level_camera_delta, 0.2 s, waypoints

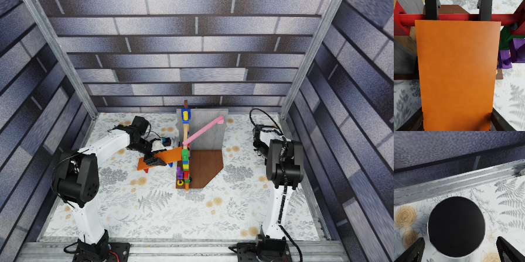R 403 826 480, 69 70 -19, -26 0 -97, 90. L -147 773 485, 66 76 1, -1 2 -100, 66. Camera 875, 0 77 64, 100 0 0

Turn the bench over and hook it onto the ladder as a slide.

R500500500500500500501 L500508498499499501460
